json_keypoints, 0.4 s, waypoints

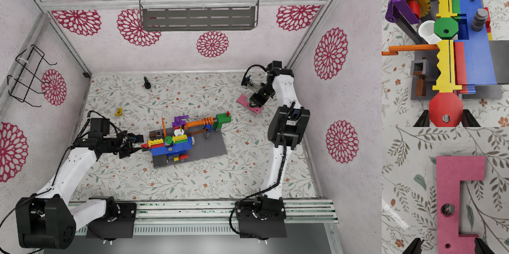R 507 -346 60, 15 21 -96, 77 -63 -2, 48. L 259 185 128, 29 -67 -69, -96 -17 -24, 33. Camera -42 -35 905, 44 1 -90, -1 -100 -2
{"right": {"points": [488.3, -371.5, 175.3, 480.4, -324.3, 60.1, 532.7, -367.3, 58.9]}, "left": {"points": [224.2, 264.9, 210.2, 233.6, 180.4, 121.5, 284.2, 189.4, 134.0]}}

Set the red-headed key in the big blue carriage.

{"right": {"points": [488.3, -371.5, 175.2, 480.1, -324.1, 60.0, 533.0, -367.6, 58.7]}, "left": {"points": [224.5, 264.8, 206.8, 249.5, 183.1, 122.0, 268.7, 186.5, 126.7]}}
